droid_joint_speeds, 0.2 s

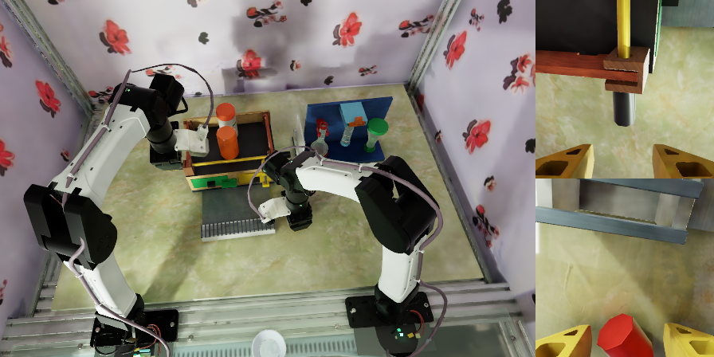R joints 39 107 68 -51 0 -65, 254 -106 15, -1 -1 -100, 97 23 -1, 38. L joints -20 105 103 -77 -7 69, 368 202 181, 21 6 -98, -98 -5 -21, 32. Camera -117 -19 841, 52 -2 -85, -7 -100 -2

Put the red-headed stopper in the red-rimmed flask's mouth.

[0.08, 0.01, 0.13, -0.27, 0.31, -0.23, 0.59, 0.00, 0.00, 0.00, 0.00, 0.00, 0.00, 0.64]
